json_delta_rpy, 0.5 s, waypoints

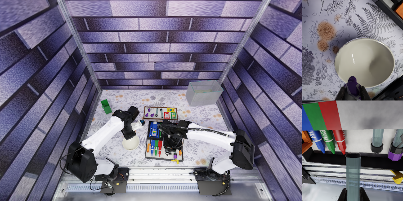R 109 -34 111, -19 25 -95, -20 -96 -21, 16. L 198 209 132, 7 3 -100, -85 -53 -7, 21. Camera -143 68 886, 65 0 -76, 0 -100 0

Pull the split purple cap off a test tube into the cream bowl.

{"right": {"position": {"x": -1.9, "y": 7.3, "z": -23.5}, "rotation": {"roll": 0.4, "pitch": -3.3, "yaw": -1.2}, "grip": 0.00}, "left": {"position": {"x": -12.4, "y": -2.5, "z": -10.5}, "rotation": {"roll": -1.2, "pitch": 4.3, "yaw": -0.7}, "grip": 0.11}}
